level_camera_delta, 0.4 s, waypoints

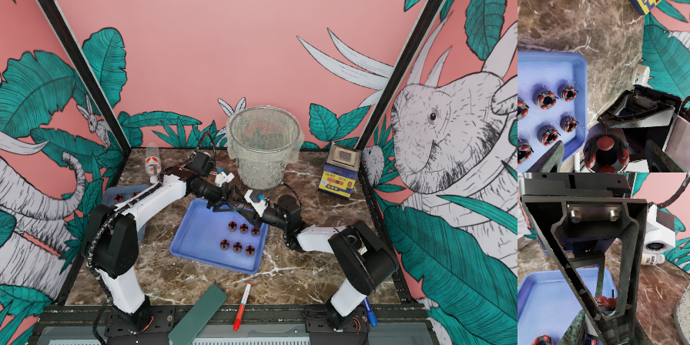R -32 735 448, -89 16 43, 43 -6 90, 34. L -47 727 446, 79 62 -4, 61 -79 -8, 70. Camera 900, 3 77 63, 100 -4 0

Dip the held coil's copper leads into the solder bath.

R495498498500498500488 L500500500500500500499
